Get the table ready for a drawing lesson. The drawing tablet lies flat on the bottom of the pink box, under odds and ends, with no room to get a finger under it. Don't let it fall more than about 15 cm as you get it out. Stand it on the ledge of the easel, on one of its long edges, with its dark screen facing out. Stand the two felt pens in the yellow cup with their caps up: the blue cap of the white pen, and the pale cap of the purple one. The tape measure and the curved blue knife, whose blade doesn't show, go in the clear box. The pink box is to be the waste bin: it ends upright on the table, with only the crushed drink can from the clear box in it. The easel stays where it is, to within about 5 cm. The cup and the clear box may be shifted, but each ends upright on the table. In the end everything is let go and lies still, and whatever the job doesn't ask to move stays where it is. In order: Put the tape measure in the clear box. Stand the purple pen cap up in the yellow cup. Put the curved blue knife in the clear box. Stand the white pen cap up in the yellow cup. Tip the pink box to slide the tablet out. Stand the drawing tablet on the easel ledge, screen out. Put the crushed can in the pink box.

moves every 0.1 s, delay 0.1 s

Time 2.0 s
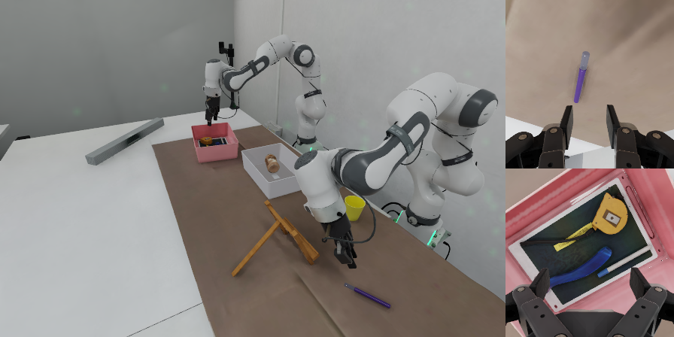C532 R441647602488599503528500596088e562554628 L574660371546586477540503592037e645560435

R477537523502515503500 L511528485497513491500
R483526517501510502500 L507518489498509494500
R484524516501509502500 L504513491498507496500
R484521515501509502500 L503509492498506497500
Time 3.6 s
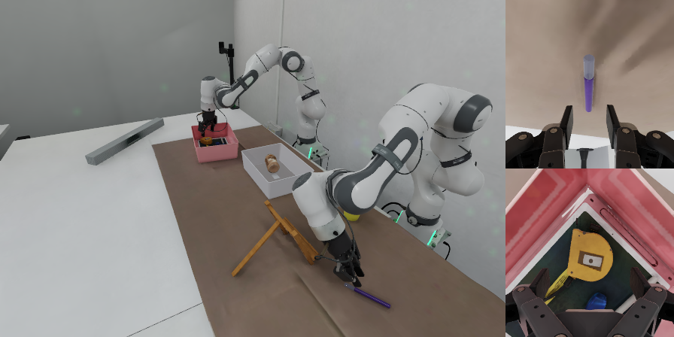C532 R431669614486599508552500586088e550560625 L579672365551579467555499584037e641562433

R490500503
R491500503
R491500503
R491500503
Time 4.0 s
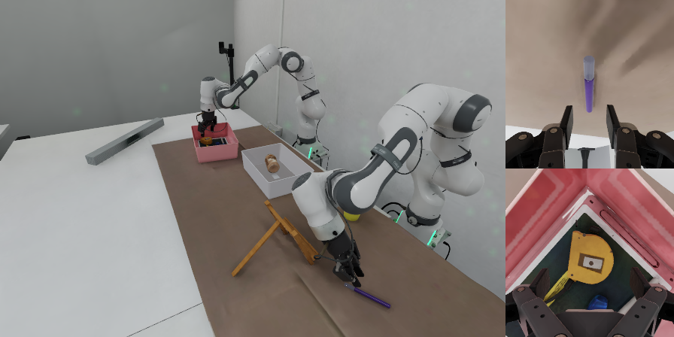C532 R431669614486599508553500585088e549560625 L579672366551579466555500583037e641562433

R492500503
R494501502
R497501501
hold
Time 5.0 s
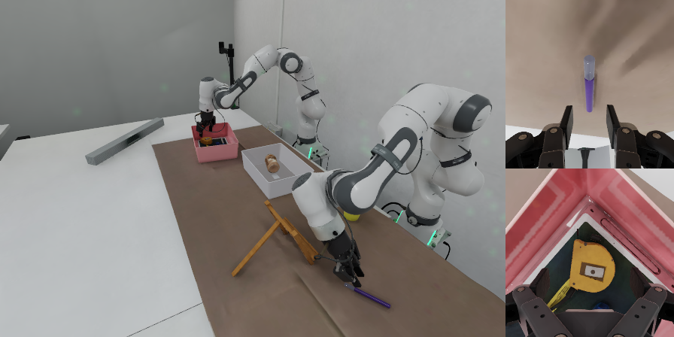C532 R428669615485598509554500584088e548561625 L579672365551579466555500583037e641562433

hold
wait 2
R502505500 L500511500
R502511500 L500520500
R502515500 L501527500
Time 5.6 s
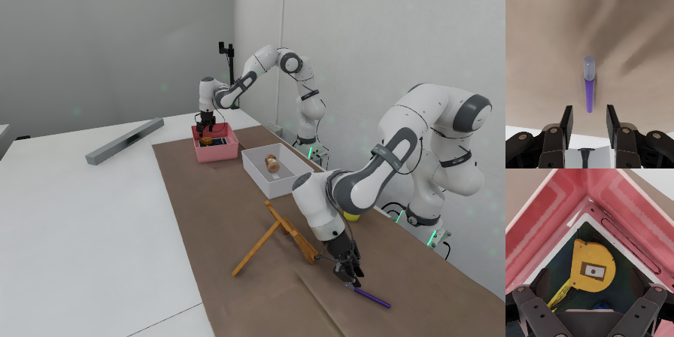C532 R428669615485598509554500584088e547561625 L579673366551579466556500583037e641563433

R502515500 L501525499
R503518500 L500520498
R503519500 L499514498
R504518500 L499510498
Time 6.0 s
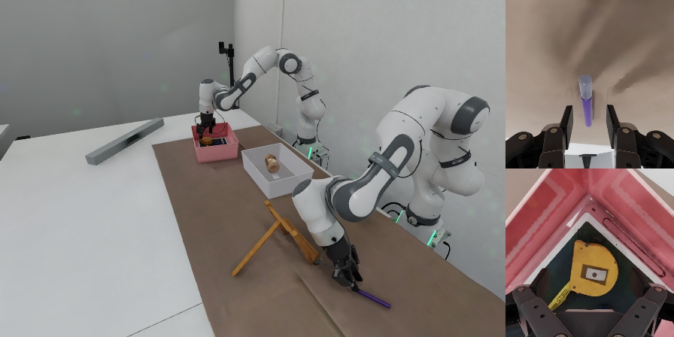C532 R428672615485598509554500584088e546562625 L580678366551579467557498582037e639564432

R504517500 L499508498498498500500
R504513500 L499507498498498500500
R504512500 L499507498498498500500
R504512500 L499507498498498500500
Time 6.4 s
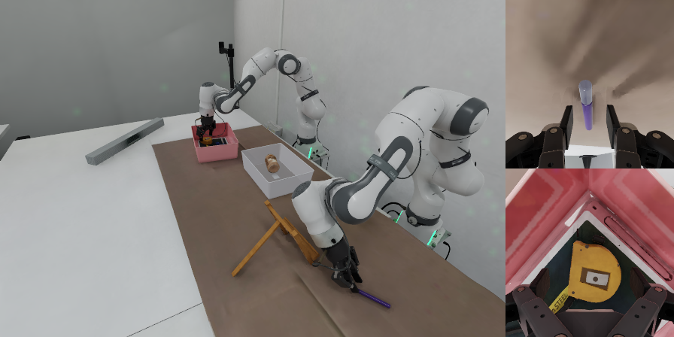C532 R428676615485598510554500584088e545563624 L580680366551579467557498582037e639564432

R504514500 L499507498498498500500
R504513500 L499507498498498500500
R504510501 L499506498498498501500
R504507501 L499506498498498501500
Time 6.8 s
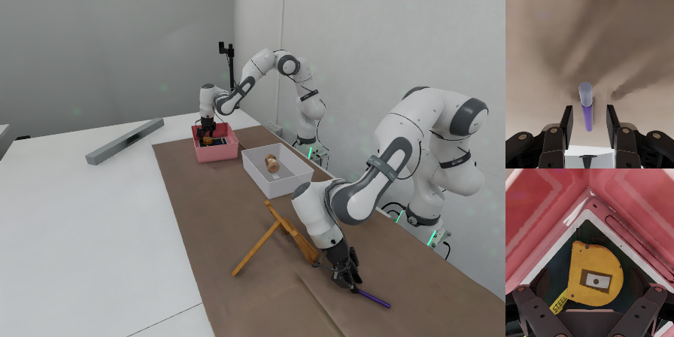C532 R428678615485598510554500584088e544564624 L580680366551579466557498582037e638564431

R504505501 L499505499498498501500
R504504500 L500505499498498500500
R504504500 L500504499
R504504500 L499503499
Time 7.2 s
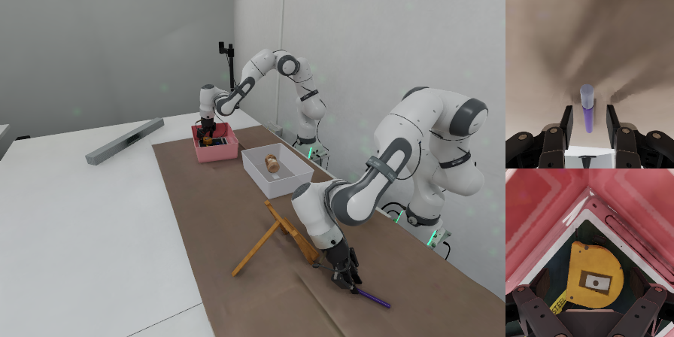C532 R428679615485598510554500584088e544564624 L580681366551579466556499583037e638565431

R503503500 L499502499
R502501500
L498499499
L498498500
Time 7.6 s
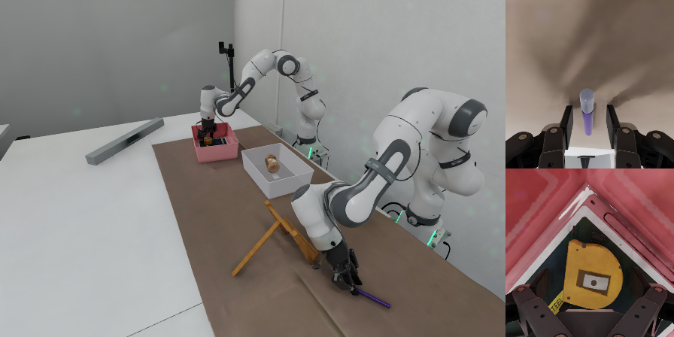C532 R429680615485598510554500584088e544564624 L580682366552579466556500583037e638565431

L498498500
L498499500
hold
hold
hold
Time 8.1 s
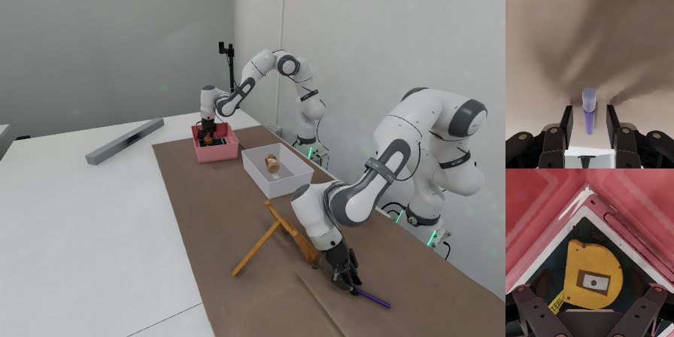C532 R429680615485598510554500584088e544564624 L579682365551579466556500583037e638565431

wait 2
R501498500500500500460 L500500501500500500462
R501498500500500500460 L500500501500500500462
R501498500500500500460 L500499500500500500464
R501498500500500499460 L501499500500499500482
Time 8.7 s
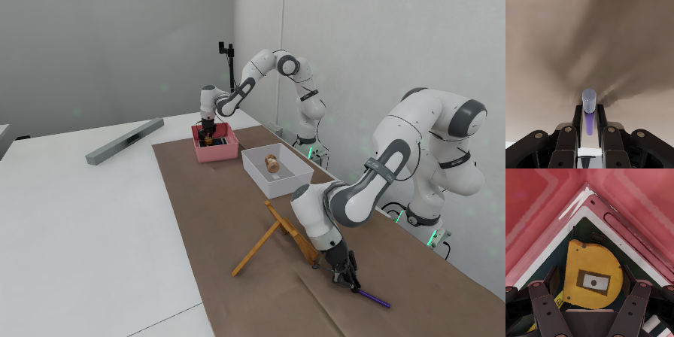C532 R429680615485598509554500584065e544564624 L579682365551579466556500583014e638565431

R501499500500500499460 L501499500500499500489
R501500500500500499460 L501499500500499500489
R502475500500499499460 L501475502503501502489
R502451499500497499490 L502451504506502503490
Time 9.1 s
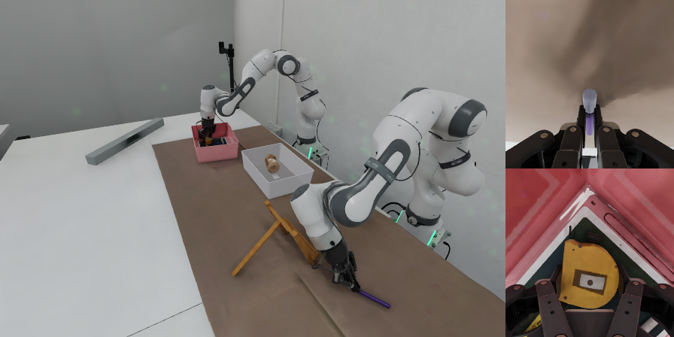C532 R429680615485598509554500584060e545563624 L579682365551579466556500583011e638565431

R504428496500495499490 L504431513511504506490
R507415492500492500490 L508418523516506509490
R517418481500488500490 L513423536520508512490
R525427471501485500490 L518434545522509514490
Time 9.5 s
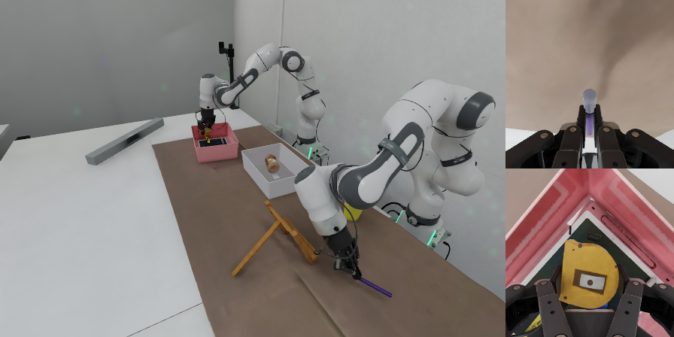C532 R430661614485598508552501586060e551559626 L577665367546584471558496581011e645560435

R530448465501484499490 L521455551522509514490
R531466465502484499490 L523471553521509513490
R531482467502485499490 L523483554520509512490
R532492470503485499490 L521488553520509512490
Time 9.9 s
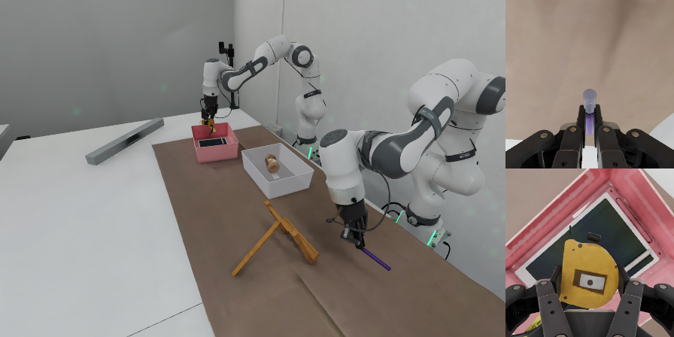C532 R438644602484599505540503591060e562554628 L580649380533593487566487574011e660553443

R533498471503485500490 L520489553520509513490
R534499471503485500490 L519488551519509514490
R535498470503485501490 L520487551519509514490
R534498470503485501490 L520486551519508514490
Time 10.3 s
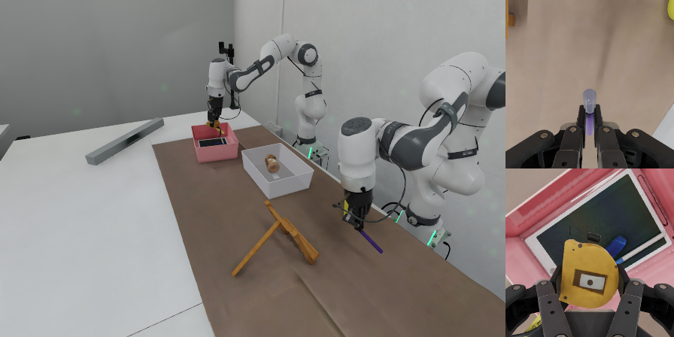C532 R447643591485599503529502596060e568552628 L583645395523597503573481565011e670550449

R533498469502485502490 L520485552519508514490
R532498469502485502490 L520485553520508515490
R531498470502485502490 L519485554520509515490
R530498470502485503490 L518485554519509515490
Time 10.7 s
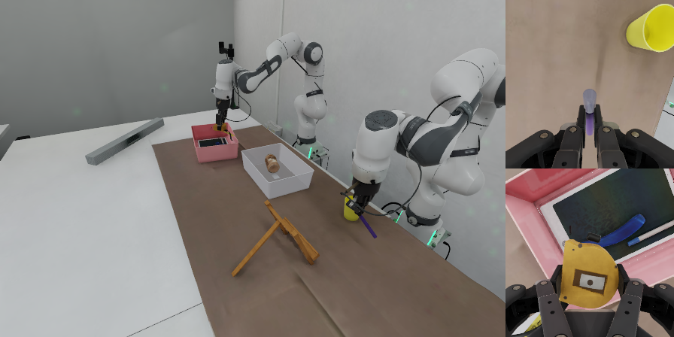C532 R458643580485599501518501598060e573550628 L587641408513597521580478556011e679550454

R530498469502485503490 L517485554519509515490
R529498469501486503490 L516485554519508515490
R529498469501486503490 L515486552518508515490
R529498469501485503490 L514486550518507515490
